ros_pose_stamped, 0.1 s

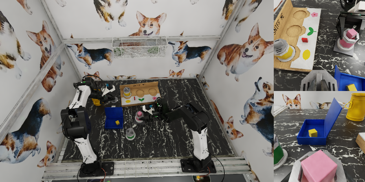R 321 35 67, -3 98 -20, 100 4 3, 54. L 398 216 187, 18 -79 -59, -98 -21 -1, 8. Camera -119 58 878, 64 -1 -77, -3 -100 -1
right_pose: {position: {x: 0.3212, y: 0.0354, z: 0.0673}, orientation: {x: -0.530, y: -0.565, z: -0.446, w: 0.447}}
right_gripper: {position: 0.0538}
left_pose: {position: {x: 0.3975, y: 0.2163, z: 0.1870}, orientation: {x: 0.692, y: -0.562, z: 0.355, w: 0.281}}
left_gripper: {position: 0.0078}

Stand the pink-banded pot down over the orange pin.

right_pose: {position: {x: 0.3218, y: 0.0343, z: 0.0649}, orientation: {x: -0.538, y: -0.562, z: -0.438, w: 0.451}}
right_gripper: {position: 0.0804}
left_pose: {position: {x: 0.3975, y: 0.2162, z: 0.1873}, orientation: {x: 0.692, y: -0.563, z: 0.355, w: 0.280}}
left_gripper: {position: 0.0000}
